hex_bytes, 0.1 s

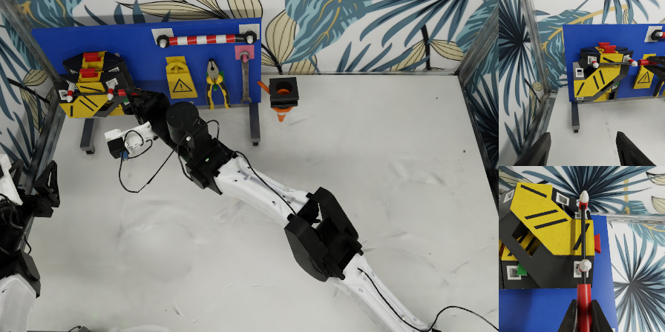R -257 622 508, -73 -7 68, 1 -100 -10, 13. L -422 634 345, 6 10 99, 100 0 -6, 62. Camera 861, -2 88 48, 100 2 0

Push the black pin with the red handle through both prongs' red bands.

807800807800800800FFF800800800800800800522
